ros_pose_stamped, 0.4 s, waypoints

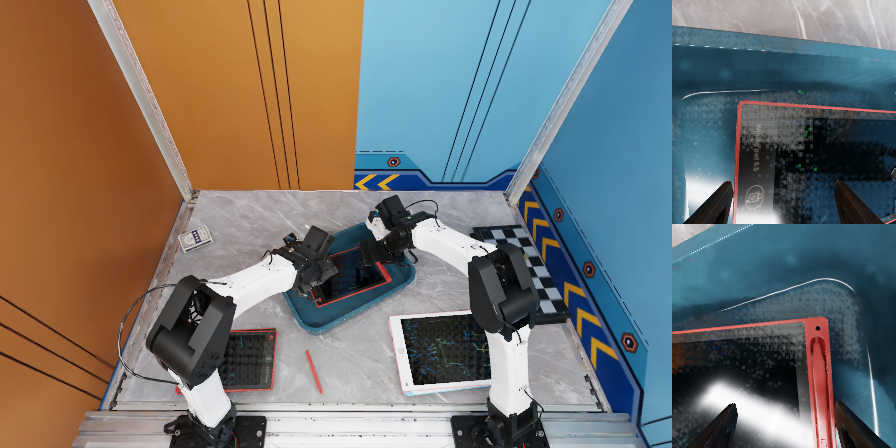R 423 -50 63, 23 37 -90, 30 -91 -29, 71. L 361 104 77, 47 -13 -87, 43 -83 35, 74. Camera -126 54 875, 64 0 -77, 0 -100 0
right_pose: {position: {x: 0.4233, y: -0.0497, z: 0.0626}, orientation: {x: -0.966, y: -0.130, z: -0.141, w: 0.171}}
right_gripper: {position: 0.0713}
left_pose: {position: {x: 0.3613, y: 0.1038, z: 0.0767}, orientation: {x: 0.932, y: 0.261, z: 0.217, w: 0.128}}
left_gripper: {position: 0.0737}

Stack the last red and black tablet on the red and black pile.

right_pose: {position: {x: 0.4163, y: -0.0393, z: 0.1203}, orientation: {x: -0.957, y: -0.144, z: -0.143, w: 0.209}}
right_gripper: {position: 0.0704}
left_pose: {position: {x: 0.3653, y: 0.0960, z: 0.1374}, orientation: {x: 0.922, y: 0.270, z: 0.238, w: 0.146}}
left_gripper: {position: 0.0729}
